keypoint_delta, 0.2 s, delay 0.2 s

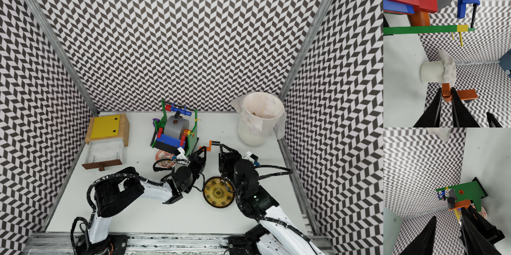R 113 638 397, -28 23 93, -4 97 -25, 45. L 47 709 447, 45 -6 89, 1 -100 -7, 18. Camera 887, -1 78 63, 100 1 0

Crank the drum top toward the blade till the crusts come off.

R500500500 L501496499497513502498478500
